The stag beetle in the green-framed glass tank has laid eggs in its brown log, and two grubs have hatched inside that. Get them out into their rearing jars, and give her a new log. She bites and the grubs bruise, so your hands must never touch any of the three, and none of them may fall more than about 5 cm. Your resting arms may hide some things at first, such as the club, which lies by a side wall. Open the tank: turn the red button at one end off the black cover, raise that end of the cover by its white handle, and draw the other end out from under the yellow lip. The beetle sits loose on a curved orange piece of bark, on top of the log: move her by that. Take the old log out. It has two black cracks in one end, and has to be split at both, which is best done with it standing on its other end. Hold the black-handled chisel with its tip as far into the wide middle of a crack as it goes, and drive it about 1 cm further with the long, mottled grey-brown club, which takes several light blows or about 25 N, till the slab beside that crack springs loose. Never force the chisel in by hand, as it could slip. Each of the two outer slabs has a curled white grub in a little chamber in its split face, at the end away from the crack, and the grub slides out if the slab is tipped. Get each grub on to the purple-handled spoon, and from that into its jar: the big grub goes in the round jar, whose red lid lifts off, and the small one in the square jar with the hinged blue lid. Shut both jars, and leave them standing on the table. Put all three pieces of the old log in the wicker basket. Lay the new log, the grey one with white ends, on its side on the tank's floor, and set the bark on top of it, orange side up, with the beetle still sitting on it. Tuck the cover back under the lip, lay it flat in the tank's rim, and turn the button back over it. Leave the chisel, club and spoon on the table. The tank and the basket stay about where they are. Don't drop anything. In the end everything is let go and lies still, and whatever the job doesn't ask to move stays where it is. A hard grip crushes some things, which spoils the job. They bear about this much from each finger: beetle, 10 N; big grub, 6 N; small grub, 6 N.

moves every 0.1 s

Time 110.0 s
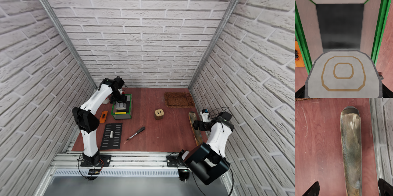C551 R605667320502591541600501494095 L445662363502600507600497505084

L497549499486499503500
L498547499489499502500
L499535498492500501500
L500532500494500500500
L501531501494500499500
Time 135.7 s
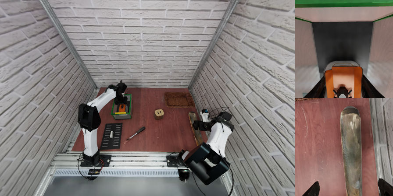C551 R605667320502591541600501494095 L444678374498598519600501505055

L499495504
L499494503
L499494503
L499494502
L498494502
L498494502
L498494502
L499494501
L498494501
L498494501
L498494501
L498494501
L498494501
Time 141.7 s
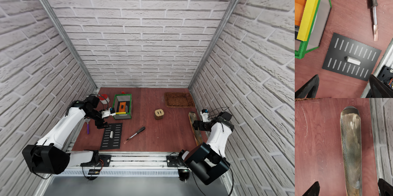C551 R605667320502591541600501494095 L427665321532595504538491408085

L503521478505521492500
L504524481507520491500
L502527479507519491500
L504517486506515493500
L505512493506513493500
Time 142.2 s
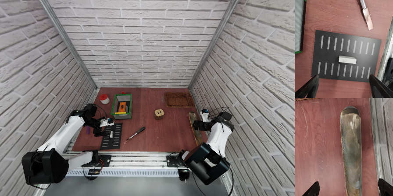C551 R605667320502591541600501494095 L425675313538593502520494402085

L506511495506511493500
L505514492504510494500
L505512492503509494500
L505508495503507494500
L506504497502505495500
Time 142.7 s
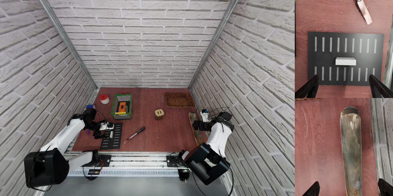C551 R605667320502591541600501494095 L425682310541591503509499400085

L507503497501504495500
L507503498500503495500
L507504498499502496500
L507505498499501496500
L507505498499501496500
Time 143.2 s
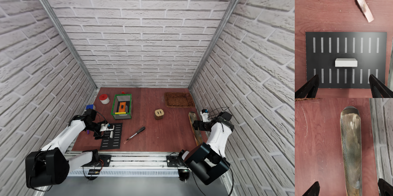C551 R605667320502591541600501494095 L425684310542591504507501400085

L507503497498501496500
L506500498498501496500
L506498498498501496500
L506498497497501496500
L507498497497500496500
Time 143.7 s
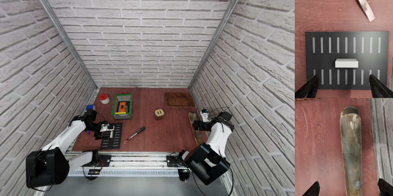C551 R605667320502591541600501494095 L425685311541591505506502400085

L507498496497500496500
L507498497497500496500
L507498496497500496500
L507498496497500496500
L507498496496500496500
L507498496496500496500
L507498496496500496500
L507498496496500496500
L507498496496500496500
L506498496497500496500
L504497497498500497500
L503497498
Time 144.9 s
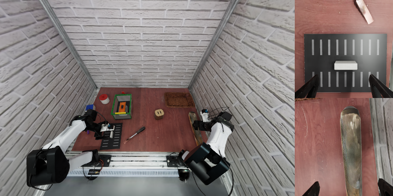C551 R605667320502591541600501494095 L426685310544590503506501400085

L502498498
L501498498
L501498498
L504506498499500499495
L506513498499500499495
L508520498
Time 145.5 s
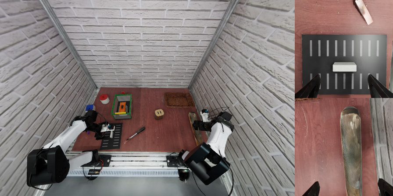C551 R605667320502591541600501494095 L427687309545589502507499400081

L508520500
L506515504
L503512506
L502511505
L502511503
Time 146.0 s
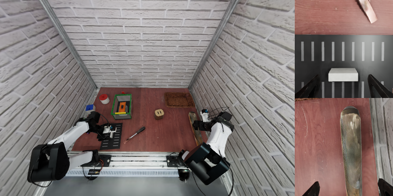C551 R605667320502591541600501494095 L428693309545589502507499400081

L502508502
L502507502
L502508502
L502510501
L502509501
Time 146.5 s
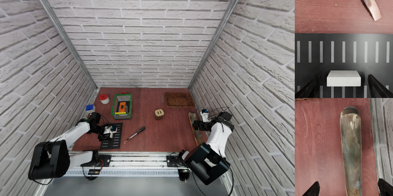C551 R605667320502591541600501494095 L428696309545589502507499400081

L502505501
L502502502
L501502501
L502502500
L502501499
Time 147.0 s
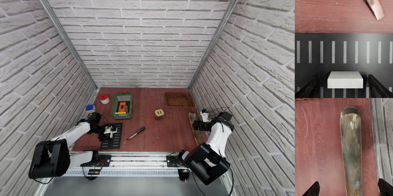C551 R605667320502591541600501494095 L428697310545589503507500400081

L502501499
L502501499
L502501499
L502501499
L502501499
L502501499
L501501499
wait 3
L500501499500500500460
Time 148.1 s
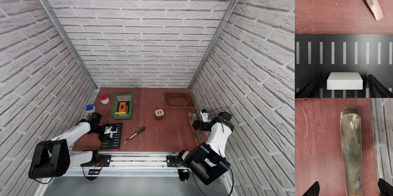C551 R605667320502591541600501494095 L428697310545589503507500400072

L500501499500500500460
L500501500500500500460
L500500500500500500460
L500500500500500500460
L500500500500500500460
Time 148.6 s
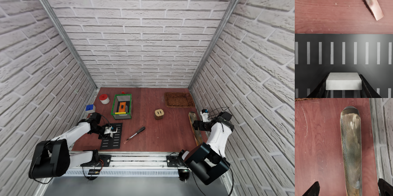C551 R605667320502591541600501494095 L428697309545589503507499400050

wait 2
L500478500501500500490
L500457499502500500490
L500436499503500500490
L500425500505500501490
L500426493
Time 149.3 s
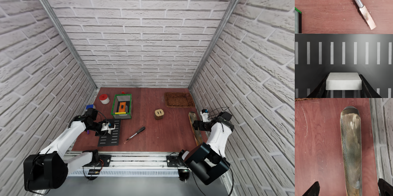C551 R605667320502591541600501494095 L428679312545589509507507400050

L501430487499500500490
L501431487498500500490
L501431489499500500490
L505440507502500500490
L509451523503500500490
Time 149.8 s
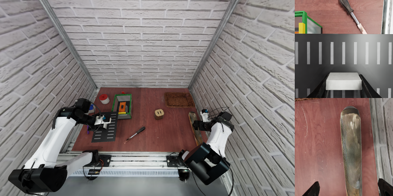C551 R605667320502591541600501494095 L429653314545589513506511401050

L511470535503500500490
L510482541504499500490
L508487542506498500490
L508486547509498501490
L508484551511498501490
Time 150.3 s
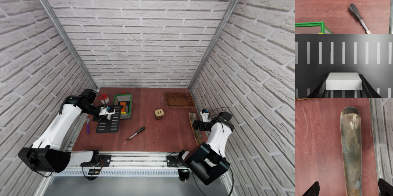C551 R605667320502591541600501494095 L434649328545588511505510401050

L508483552512499501490
L507484553512498501490
L507484553512498501490
L507484552512498501490
L507483553513499501490
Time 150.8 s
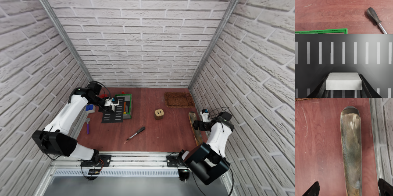C551 R605667320502591541600501494095 L438648346546587518506517402050

L507483554513499501490
L507483553513499501490
L508482554513499501490
L508482553512499501490
L507482550512498501490
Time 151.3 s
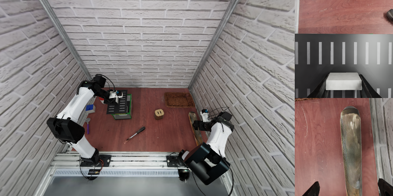C551 R605667320502591541600501494095 L441646364546586524505524403050

L504484538511498501490
L503490531512498502490
L503493528514499502490
L504494530516499502490
L502495525513499501490
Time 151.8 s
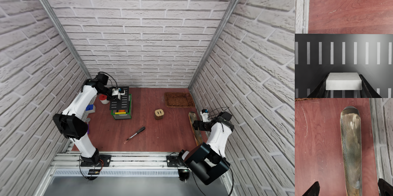C551 R605667320502591541600501494095 L444647372545584530505531405050

L500498519511498501490
L499497515511498501490
L498499513510498501490
L498491511511499501490
L498483512512499500490
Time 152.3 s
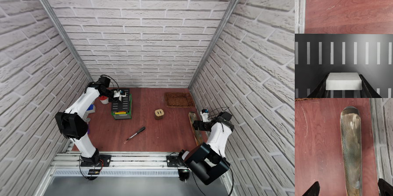C551 R605667320502591541600501494095 L444654373545584530505531405050

L498482512512499500490
L498483510512499500490
L498482509511499500490
L498479509511499500490
L498475510511499500490
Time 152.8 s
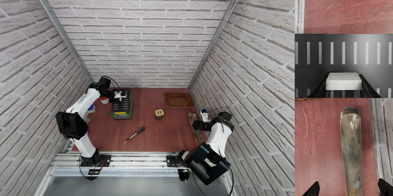C551 R605667320502591541600501494095 L444656374545584531505532405050

L498475509511499500490
L498476509511499501490
L498476509511499501490
L498476508511499500490
L498476508511499500490
L498476508510499500490
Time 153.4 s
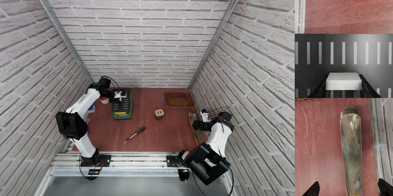C551 R605667320502591541600501494095 L444656374545584531505533406050

L498475508510499500490
L498475508510499500490
L498475508510499500490
L498475508510499500490
L498475508510499500490
L498477508510499501490
L498481507508499501490
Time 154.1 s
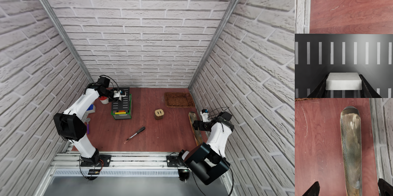C551 R605667320502591541600501494095 L444652374544582536506537407050

L499488506505499500490
L500494505503500500490
L500496505
L500496505
L500496505
L500496505
L500496505
L500496505
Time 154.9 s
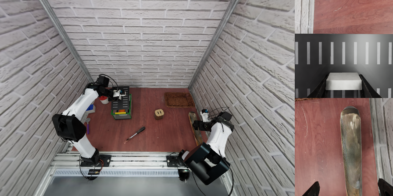C551 R605667320502591541600501494095 L443650375544581538506540408050

L500498504
L500500502
L499502501
L499502501
L499502501
L500502501
L500502501
L499502501
L499502501
L499503501
L500502501
L500507500500500500490
L500511499500499498490
L500515498
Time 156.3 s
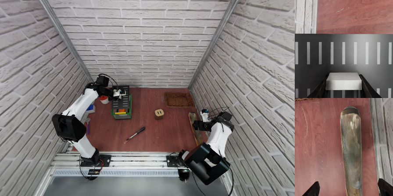C551 R605667320502591541600501494095 L444651376545580540506542409050

L500518495498499497490
L500513496499500497490
L501509497
L502506497
L502506497
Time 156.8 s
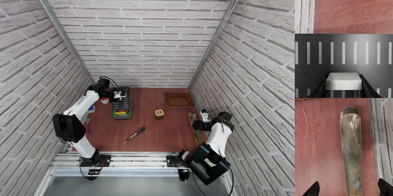C551 R605667320502591541600501494095 L444655376545580540507542409050

L502507496
L502508495
L502508494
L501508494
L501507494498501498490
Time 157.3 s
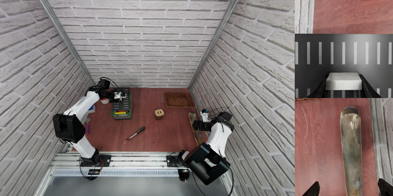C551 R605667320502591541600501494095 L444656376545580540507542410050

L501506494498503498490
L501507494498505498490
L501507493498506498490
L500508493498505499490
L500509493497503501490
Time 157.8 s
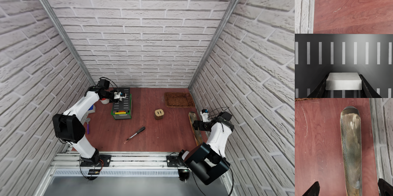C551 R605667320502591541600501494095 L444656376547579540505543410050

L500510493497501503490
L499511493497499504490
L498511493497499504490
L497511493497499503490
L498510493497500502490
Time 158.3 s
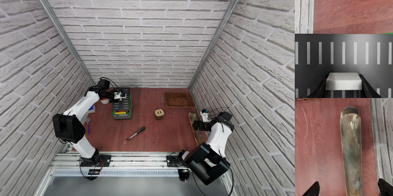C551 R605667320502591541600501494095 L444656376545579540504543410050

L499510493497500502490
L499510493497500502490
L499510493497500502490
L499510493497500501490
L499509493497500501490
L499509493497500501490
L499510493497500501490
L499510493497500501490
L499509493497500501490
L499510493496500501490
L499509492496499501490
L499509491497497502490
L500508490497496502490
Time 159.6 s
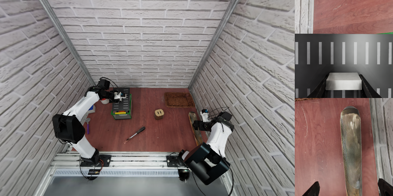C551 R605667320502591541600501494095 L444656375544580541505543410050

L500508489497495502490
L500507490497496501490
L499507491497498500490
L499506491
L500506490
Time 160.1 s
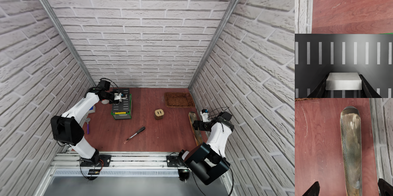C551 R605667320502591541600501494095 L444656373542581541507543410050

L500506489498501499490
L500505489
L501506491
L501505493
L501506494
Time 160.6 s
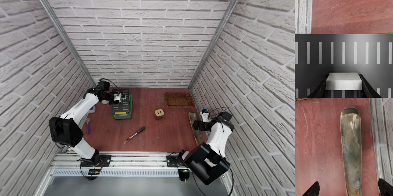C551 R605667320502591541600501494095 L444656372542581541507543410050

L501506494
L501506494
L501506494
L501505495
L501503497
L501503498
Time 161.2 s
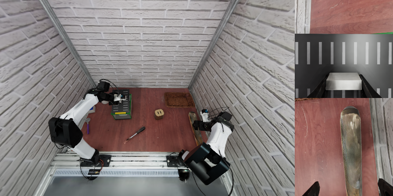C551 R605667320502591541600501494095 L444657371543581541507542410050

L501503498
L501503498
L501503499
L501503499
L501503499
L500503499
L500504499
L500504499
L500506499495500499490
L500509499491501499490
L501512498488501499490
L502514498485502498490
L501515497484501498490
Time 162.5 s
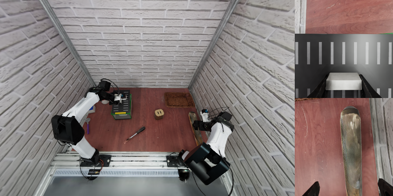C551 R605667320502591541600501494095 L444658371544583535506536407050

L501516497483501498490
L501517495482501498490
L501517494482501498490
L501517494482500498490
L501518493481500498490
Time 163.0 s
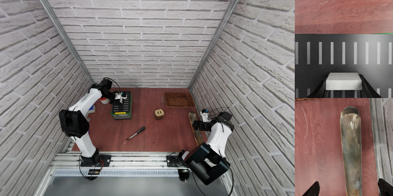C551 R605667320502591541600501494095 L444662372545587523506523403050

L501518493481500498490
L501518493481500498490
L501515492485500498490
L501515493485500498490
L501515493485500498490
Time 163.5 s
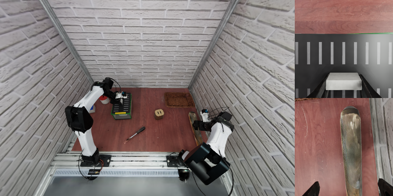C551 R605667320502591541600501494095 L444665373545588512506511401050

L501514495486500498490
L501514494486500498490
L501514495486500498490
L501512495488500498490
L501511494490500498490
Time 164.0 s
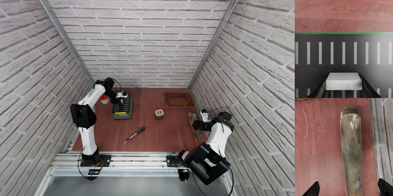C551 R605667320502591541600501494095 L444667373546589505507502400050

L501509492492500499490
L502508493493500499490
L502508493492500499490
L501508493492500499490
L501508493493500499490
L501508493493500499490
L501508493493500499490
L501508493493500499490
L501508494493500499490
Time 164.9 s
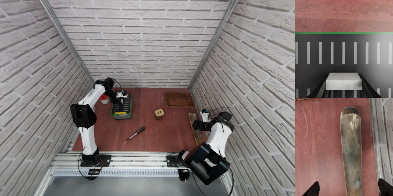C551 R605667320502591541600501494095 L444667373546589505507502400050

L501508494493500499490
L501507494493500499490
L501507494494500499490
L501507494494500499490
L502507494494500499490
L501507494494500499490
L502507494494500499490
L502507494494500499490
L501507494494500499490
L502506493494500499490
L502505492495500499490
L502504491495500499490
L502503490495500499490
L501504490494500498490
L501505491493500498490
L502506491492500498490
L502507492491500498490
